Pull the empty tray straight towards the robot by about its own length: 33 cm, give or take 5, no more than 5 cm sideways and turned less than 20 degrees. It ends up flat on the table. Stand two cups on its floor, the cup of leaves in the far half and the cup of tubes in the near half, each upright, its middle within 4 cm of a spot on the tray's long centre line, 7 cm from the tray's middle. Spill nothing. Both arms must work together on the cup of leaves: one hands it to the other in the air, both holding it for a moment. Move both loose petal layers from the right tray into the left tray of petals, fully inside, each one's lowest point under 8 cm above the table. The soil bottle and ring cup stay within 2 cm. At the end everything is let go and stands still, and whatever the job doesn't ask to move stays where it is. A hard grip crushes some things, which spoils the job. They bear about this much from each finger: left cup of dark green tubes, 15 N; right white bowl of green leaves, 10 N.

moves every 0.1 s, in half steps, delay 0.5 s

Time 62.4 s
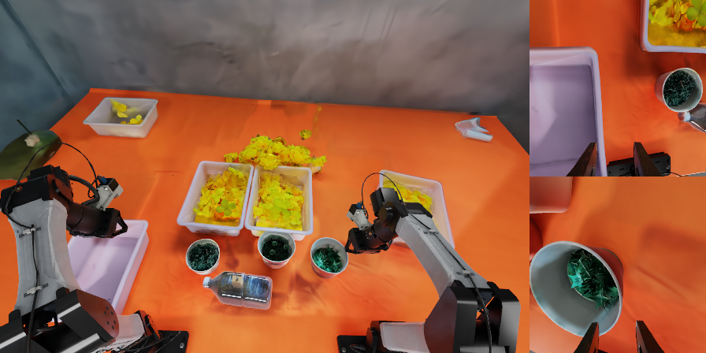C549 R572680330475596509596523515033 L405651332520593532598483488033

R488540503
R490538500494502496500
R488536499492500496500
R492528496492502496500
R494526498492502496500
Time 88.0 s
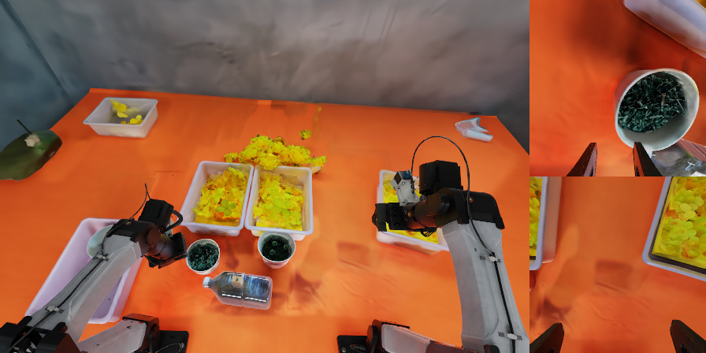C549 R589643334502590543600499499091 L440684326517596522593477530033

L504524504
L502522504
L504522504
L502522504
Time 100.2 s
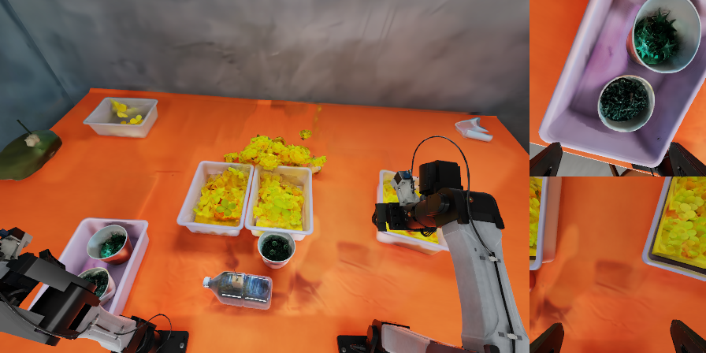C549 R589643334502590543600499499092 L363663305511594533590477536092

L500478504502498508500
L500484502
L500492502
hold
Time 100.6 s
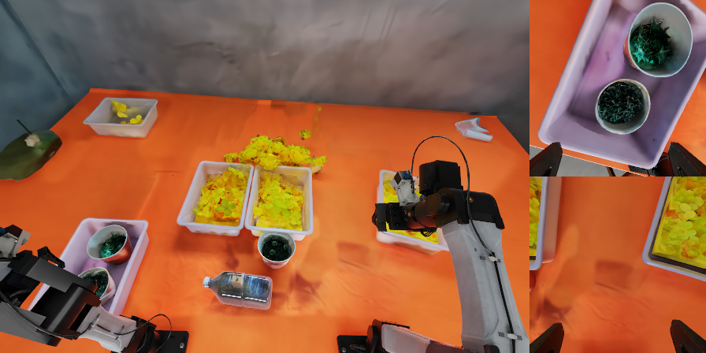C549 R589643334502590543600499499092 L364661306511593535590476536092

hold
hold
hold
hold
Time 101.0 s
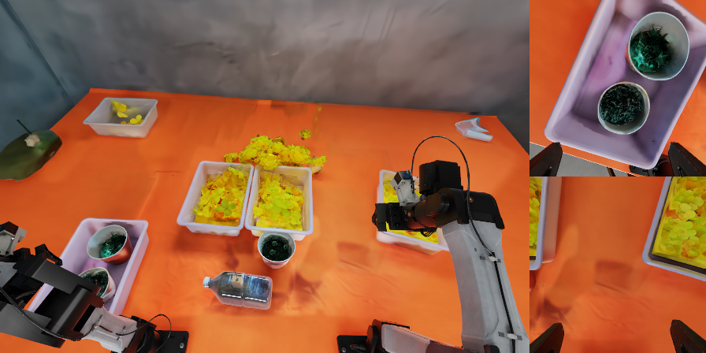C549 R589643334502590543600499499092 L363658306507593536591479537092

hold
hold
hold
hold
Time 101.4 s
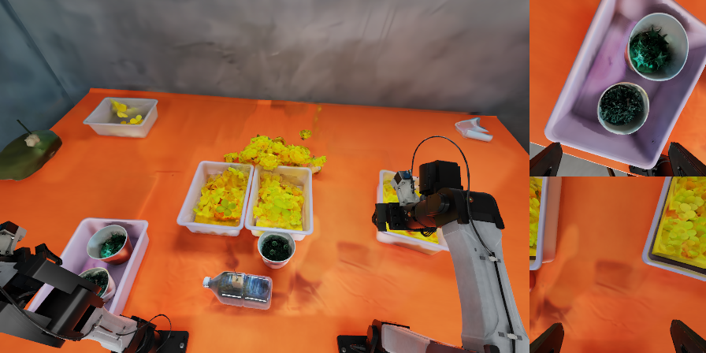C549 R589643334502590543600499499092 L363658307507593536591479537092

hold
hold
hold
hold
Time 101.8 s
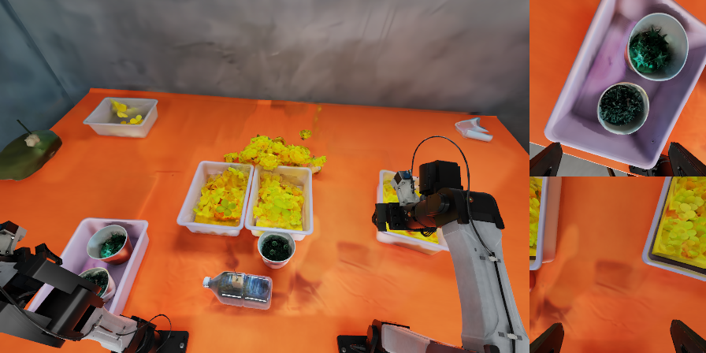C549 R589643334502590543600499499092 L363658307507593536591479536092

hold
hold
hold
hold
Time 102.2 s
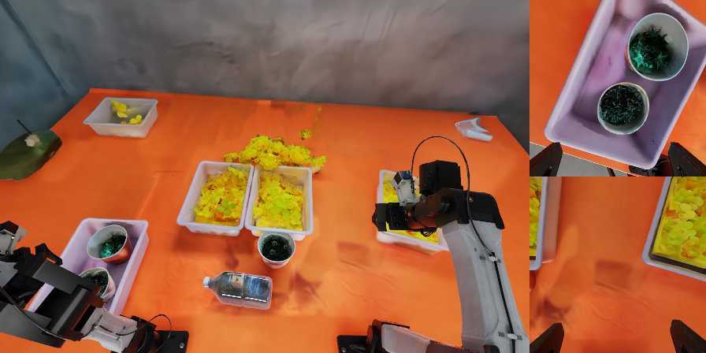C549 R589643334502590543600499499092 L363658307507593536591479536092

done
